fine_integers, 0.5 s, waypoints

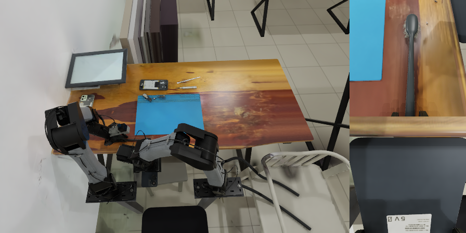R 107 73 -3, 12 -1 -99, 0 -100 1, 73. L 245 194 19, -2 -71 -71, -100 3 0, 19. Camera -168 -43 890, 52 -1 -85, -4 -100 -1
10681,7307,-320,31274,41,1893,7305,24489,19372,1871,17291,-17834,7185,1867

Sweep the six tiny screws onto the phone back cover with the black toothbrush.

10680,7309,-328,31274,41,1897,6672,24273,18879,1817,17053,-17893,7127,1823
